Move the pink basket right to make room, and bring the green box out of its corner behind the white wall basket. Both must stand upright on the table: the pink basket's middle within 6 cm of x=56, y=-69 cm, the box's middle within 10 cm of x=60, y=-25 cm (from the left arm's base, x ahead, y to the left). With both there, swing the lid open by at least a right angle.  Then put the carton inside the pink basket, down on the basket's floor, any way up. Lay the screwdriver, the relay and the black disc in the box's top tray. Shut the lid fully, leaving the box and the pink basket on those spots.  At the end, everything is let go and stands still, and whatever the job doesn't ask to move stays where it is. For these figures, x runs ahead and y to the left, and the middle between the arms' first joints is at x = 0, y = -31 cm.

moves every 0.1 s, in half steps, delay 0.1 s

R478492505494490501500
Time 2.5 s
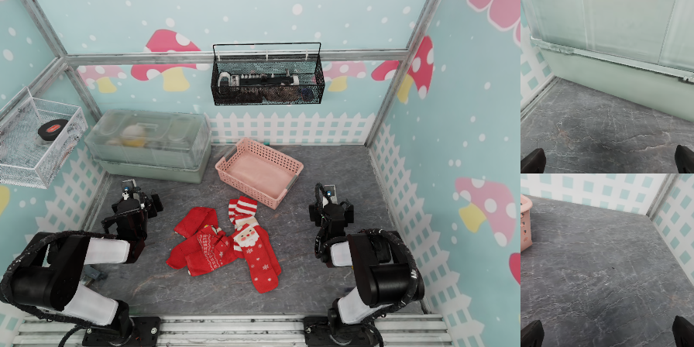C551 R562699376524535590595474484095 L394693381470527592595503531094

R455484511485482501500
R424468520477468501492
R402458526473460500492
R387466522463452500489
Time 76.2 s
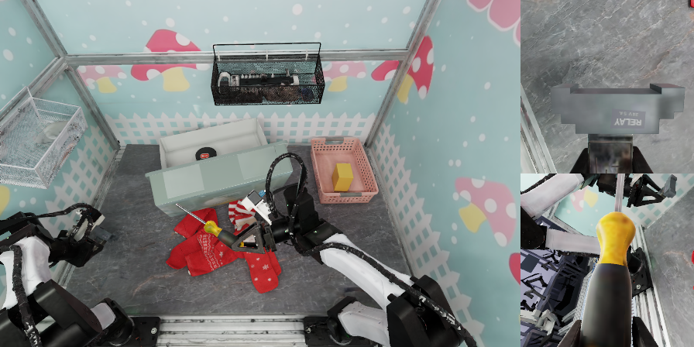C551 R484658319404512474493579561035 L382687341517584551592506460027

L556392645542470485490
L546392653544474487490
L537396666543480489490
L531402675543486489490
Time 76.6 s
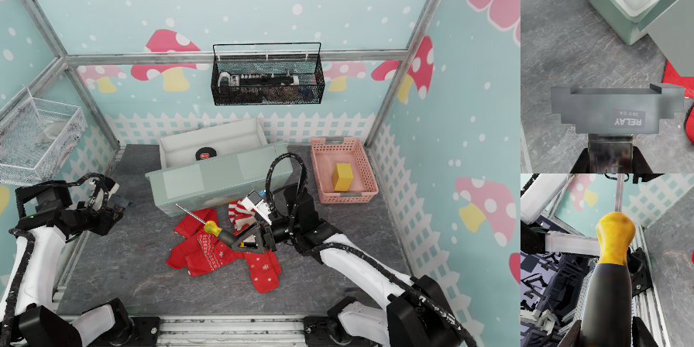C551 R484658319404512474493579561035 L393675359520575563593505465027

L530404681543494489490
L532400683547500490490
L537396684549502490490
L544394682550506488490
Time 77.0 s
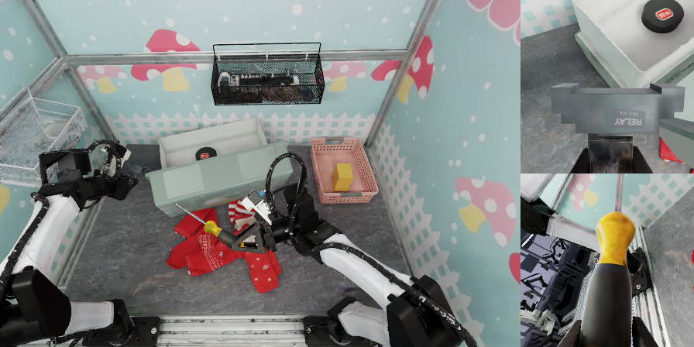C551 R484658319404512474493579561035 L402664388527563573593502463027

L562414667531494482490
L575436652513482476490
L582476614486464470490
L577512580464450470490
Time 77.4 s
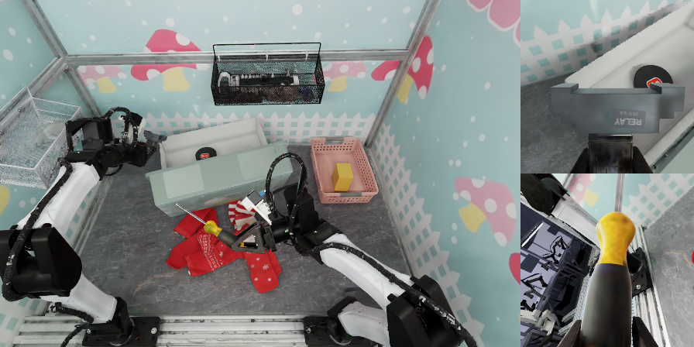C551 R484658319404512474493579561035 L418656409532559575594491467027

L562542553448440468490
L553558538439436470490
L541564527440438475490
L534564522443442479490
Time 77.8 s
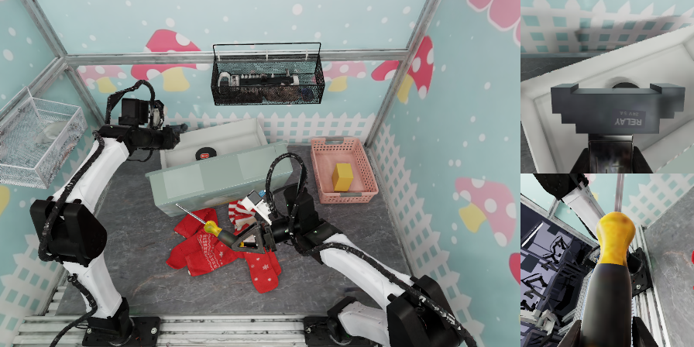C551 R484658319404512474493579561035 L431662415526574562595471495027

L516574510450452487490
L501582504454462494490
L482590496461474502490
L474586496470482508490
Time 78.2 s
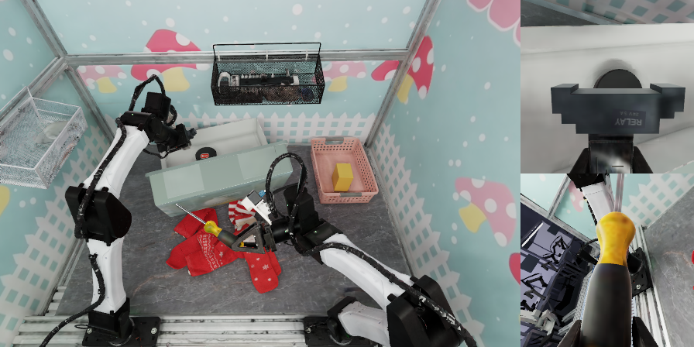C551 R484658319404512474493579561034 L435673414522586546593467518026

L470582497477488511490
L471574504483492513490
L469578510484496515490
L467586511482496515490
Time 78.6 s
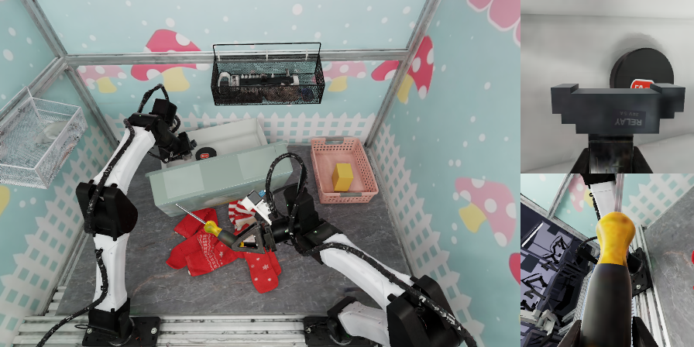C551 R484658319404512474493579561034 L434682412519592536593472523026

L466580513484496515490
L464564515491498514490
L470538516497498512490
L473520519502500511490
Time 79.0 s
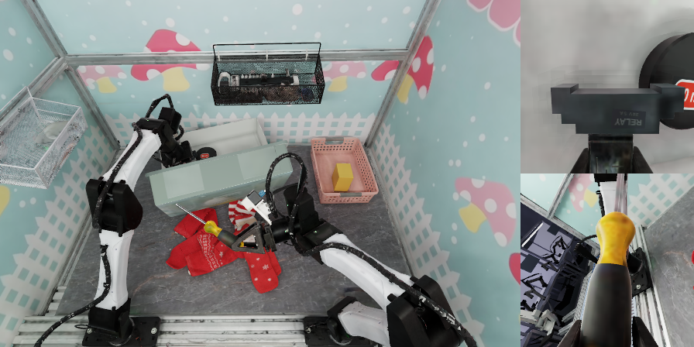C551 R484658319404512474493579561034 L432690411516595528594476526026

L478516518504500509490
L479516520504500509490
L480518518504498509516
L480518518504498509516
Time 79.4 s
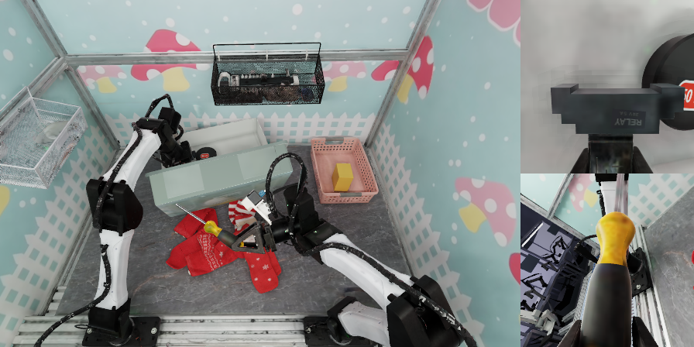C551 R484658319404512474493579561034 L431690411515595528594477526029

L482516517505498507512
L487516513
L492516507
L498516500
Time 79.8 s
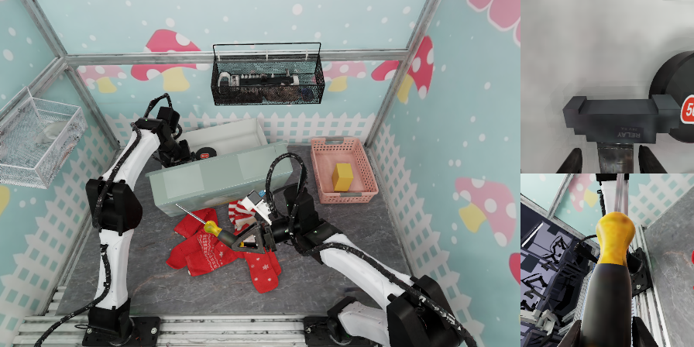C551 R484658319404512474493579561034 L429691414512594532594479526041

L507490497502502498500
L515462499507502495500
L520434502516500493500
L528410504521500490500
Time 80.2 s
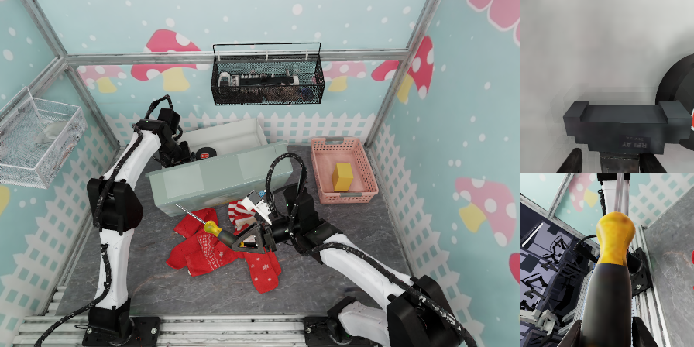C551 R484658319404512474493579561034 L429692414512594531594480526041

L530386504527500488500
L536362506532500484500
L538356504534500485500
L536362504532500484500
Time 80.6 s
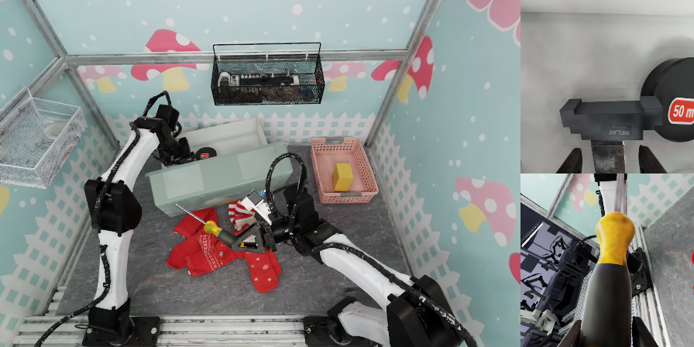C551 R484658319404512474493579561034 L430683415514591539594476524041

L529396498523500487500
L522422495515500489500
L518440494510500490500
L518444492510500492500
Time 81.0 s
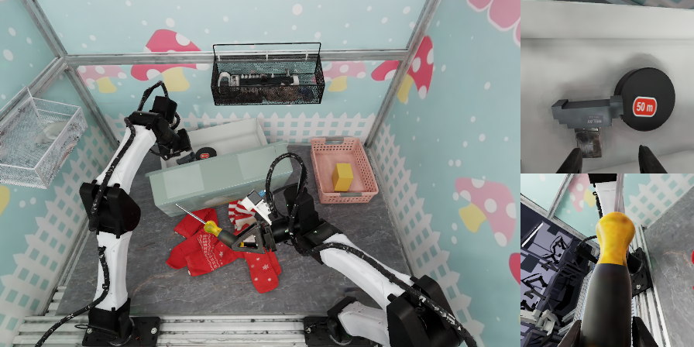C551 R484658319404512474493579561034 L432676417516588545593472523041

L517454489508500492500
L515458489506500493500
L515460489506502493500
L510464492505502495500
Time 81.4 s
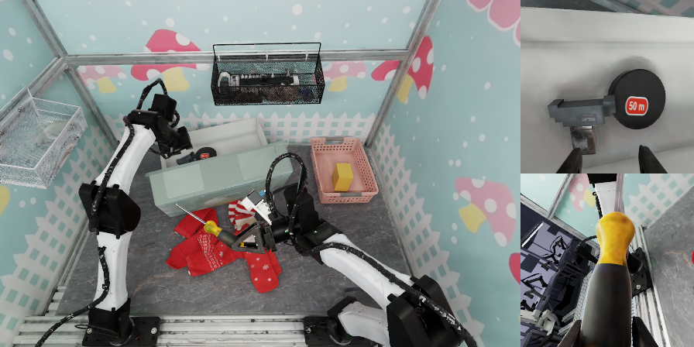C551 R484658319404512474493579561034 L434673416518587546593470522041

L505472495505500497500
L500484498
hold
L500506500
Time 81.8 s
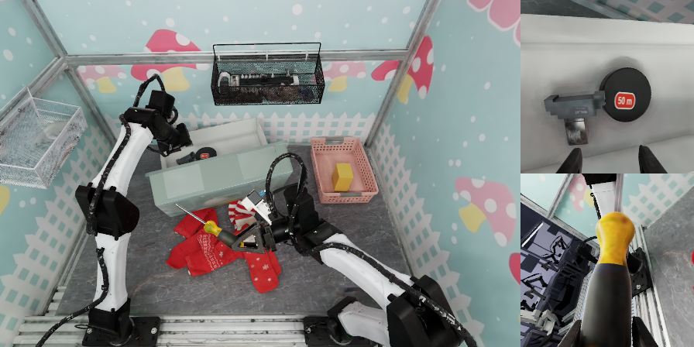C551 R484658319404512474493579561034 L434669415519586548592468522041

L500508502
L500508502
L500508502
L500508502
L500508502
L500508502
L500508502
L500506502
L488496497509508504500
L475484492519514506500
L458460485534524512500
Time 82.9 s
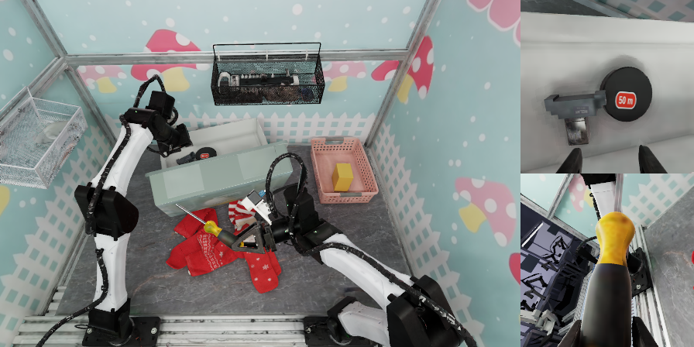C551 R484658319404512474493579561034 L434673413518587545593470520041

L448416493554532514500
L429384499574540516500
L420376501586546521500
L420378491589554526500
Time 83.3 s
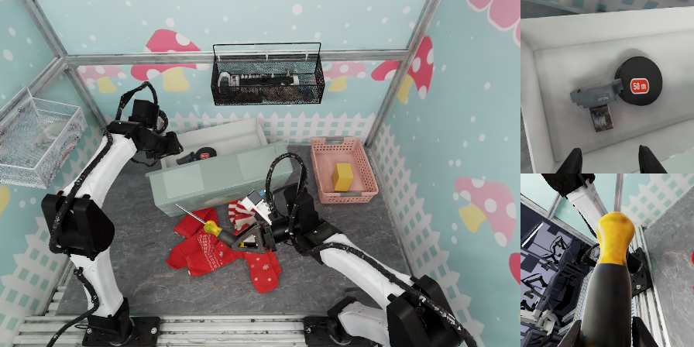C551 R484658319404512474493579561034 L421663406522574564597475496041

L426378482592562528500
L455376445578574525500
L483376408565586522500
L518386379545590520500
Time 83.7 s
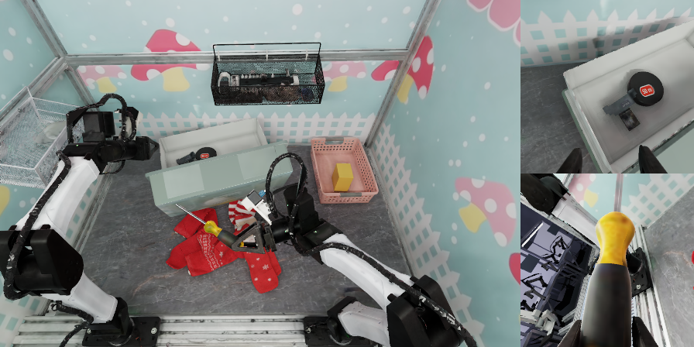C551 R484658319404512474493579561034 L411648399533556576594490466041

L539410357527590516500
L549438351511584515500
L547450353504578511500
L551462349503574513500
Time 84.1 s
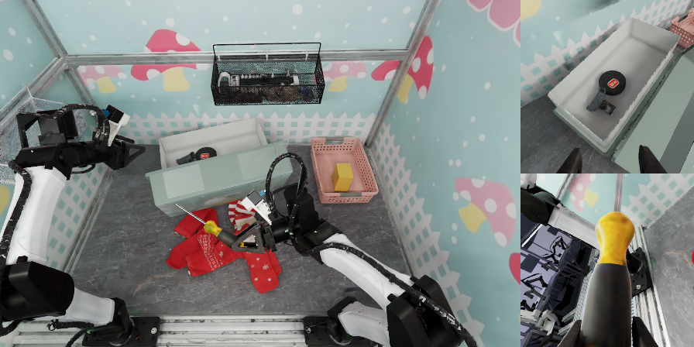C551 R484658319404512474493579561034 L415634379558552563572504430041

L559470345503574515500
L579480335509580523505
L594486330516586530505
L613504338525590536507
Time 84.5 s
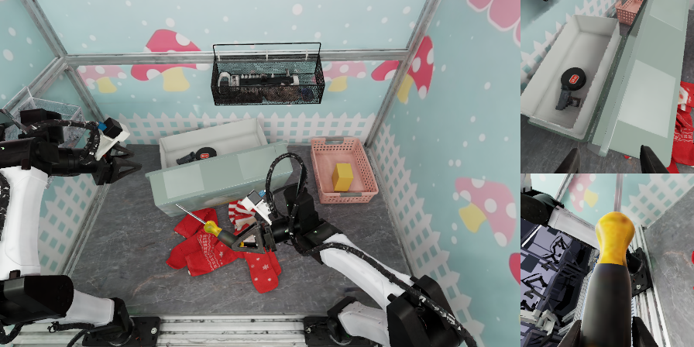C551 R484658319404512474493579561034 L423631360568558544546513412045

L620514354532588540505
L610532381536582543507
L601548405536574543505
L592556434536568543507
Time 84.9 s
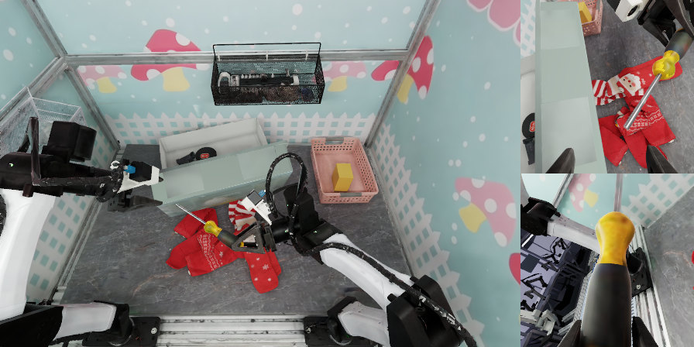C551 R484658319404512474493579561034 L446632337572566519494534406054

L590558452537564539505
L576550470536554532505
L568546480533544528500
L549536492526530520500
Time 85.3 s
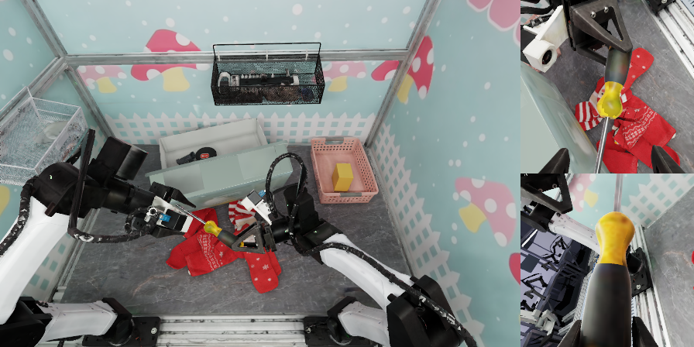C551 R484658319404512474493579561034 L462640326563577506453544424060

L537526498521520515500
L519516506514510509500
L510512510507504506500
L504510509
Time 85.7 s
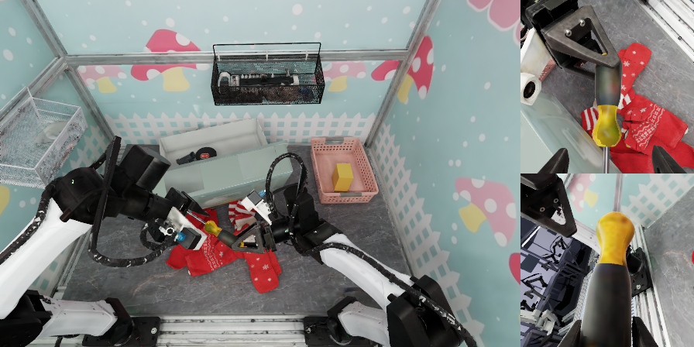C551 R484658319404512474493579561034 L465641325560580508446547430060

L505508507
L505506505
L505506505
L503506503
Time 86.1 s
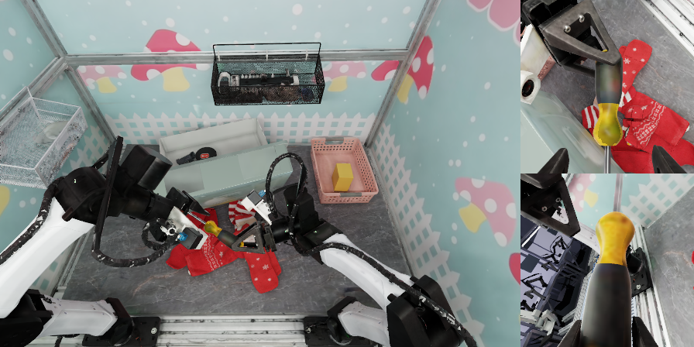C551 R484658319404512474493579561034 L466642326559580508446547430060

L502504502
hold
hold
L515526507
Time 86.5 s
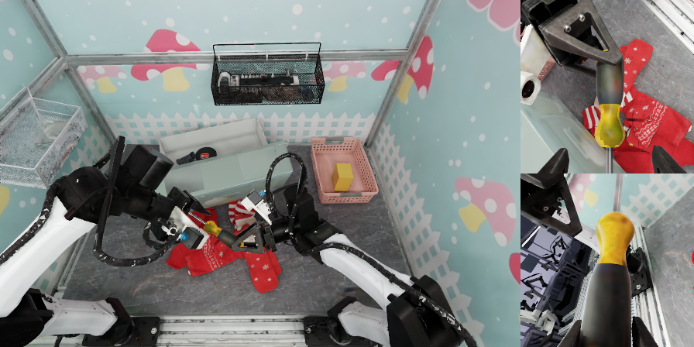C551 R484658319404512474493579561034 L466642326559580508446547431060

L527548516
L538560521
L545554520
L545540518505498495500
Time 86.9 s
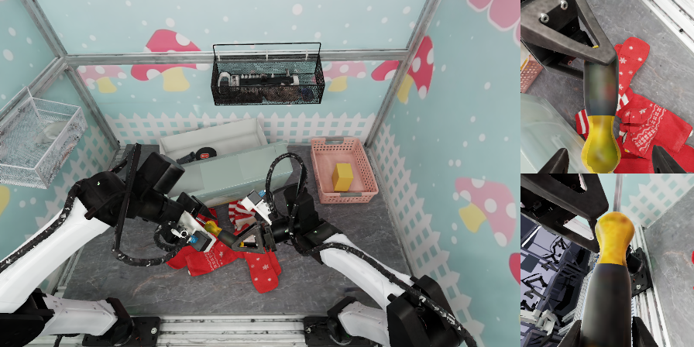C551 R484658319404512474493579561034 L470653327557582505443544431060

L541530517506496493500
L530514515505496495500
L518502512503494495500
L508494510503494497500
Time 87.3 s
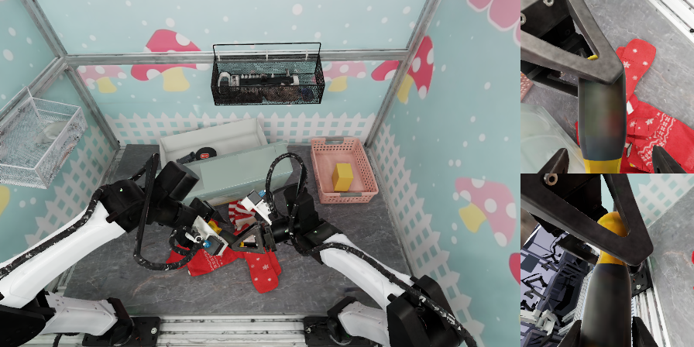C551 R484658319404512474493579561034 L474657329559581506444547431060

L503496505
L502496502500496498460
L500498502500496500460
L500498500500498500470
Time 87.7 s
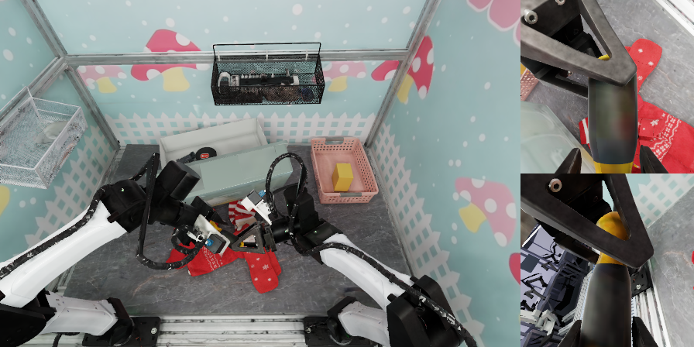C551 R484658319404512474493579561034 L475657329559580507445547431029

L500498500500498500484
L500498500500498500484
L500498500500498500484
hold
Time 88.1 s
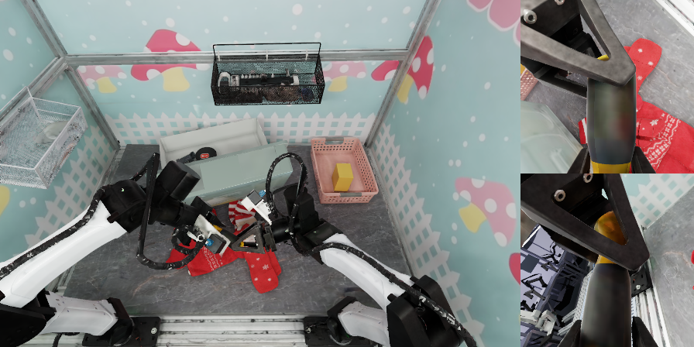C551 R484658319404512474493579561034 L475657329559580508445547431029

hold
hold
hold
R500500502500500500532
R500500500500500500532
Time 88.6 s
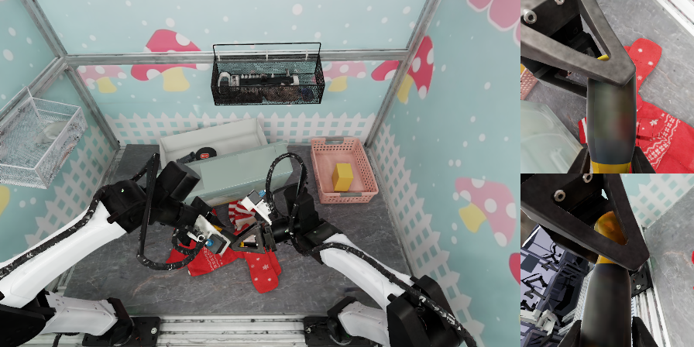C551 R484658319404511474493579561043 L475657329559580508446547430029

R500500500498500500522
hold
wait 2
R520500504
R541498511
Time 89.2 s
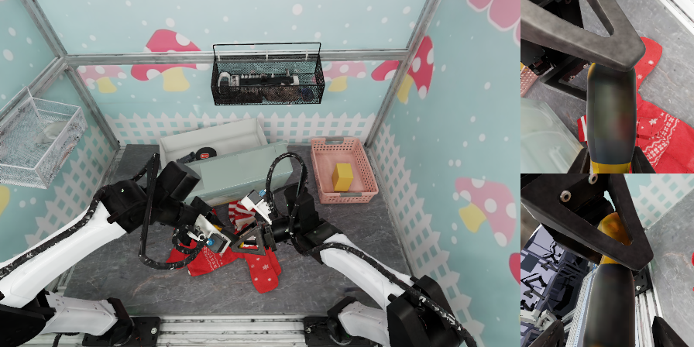C551 R484658319404511473492579561064 L474657330559581509446546430029

R552498513 L482472496
R552500505 L462446494
R544508493498496498500 L433418516489486485490
R541516492497496497500 L409406540479468475490
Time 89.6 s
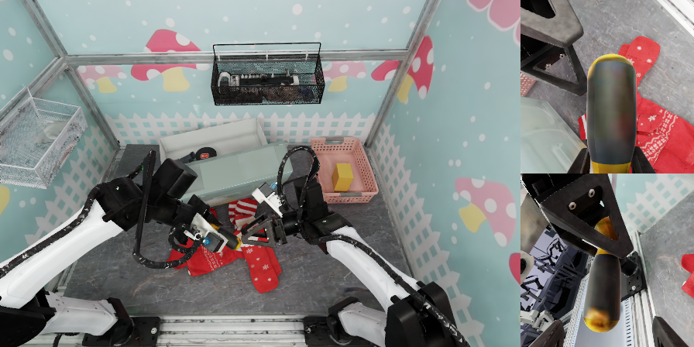C551 R491654323403511477493576564064 L471651331560580509448547429029

R544522497502502492494 L393412558465452466490
R547522502506510491494 L397416559456448458490
R554522508524526485483 L407418560448446450490
R558524515542538478486 L414424565443446444490
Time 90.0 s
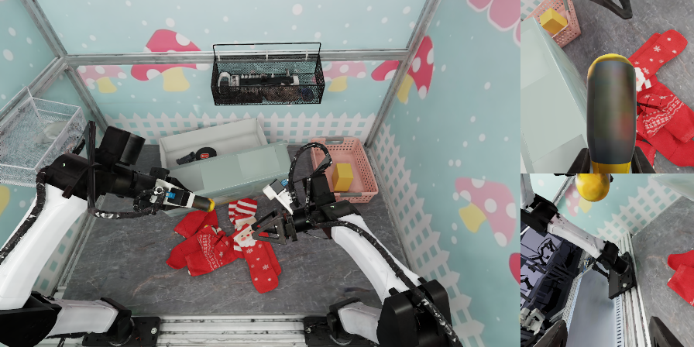C551 R499654326402517487502569572050 L448636349570568522489541410029

R562524526555550473478 L416430574441448440490
R561530540560556470485 L415430578442448438490
R560538554560560470478 L424446596450450440490
R562538563558562470485 L432462612455452443490
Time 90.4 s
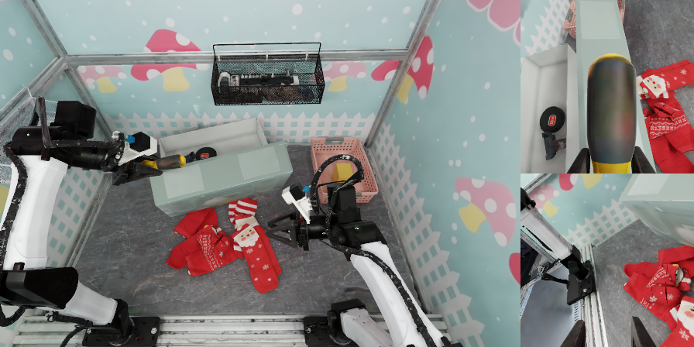C551 R507654328404525516525543587026 L433628365576557532524522405029

R556534570558566470482 L451496629467458454490
R552530573557566472489 L462516647479464463490
R521530574544562477492 L469532659491468474490
R492530572534556483500 L469538669500468480490
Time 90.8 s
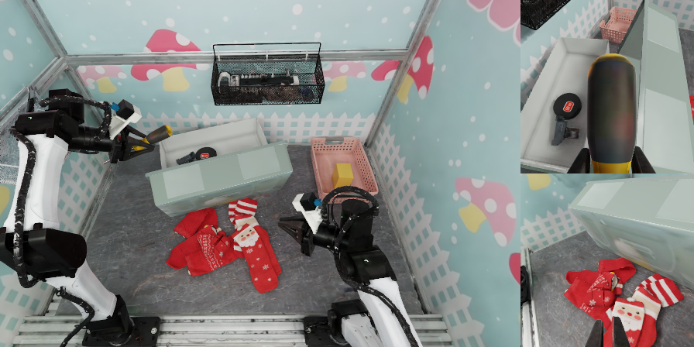C551 R513657334417525549553510584003 L425633386578549540545501411029

R459528573521550490496 L465542677505468485490
R446530576513552497500 L461542680511466488490
R429528583508554500500 L469546680514468493490
R418528584507556504500 L476550675513468497490
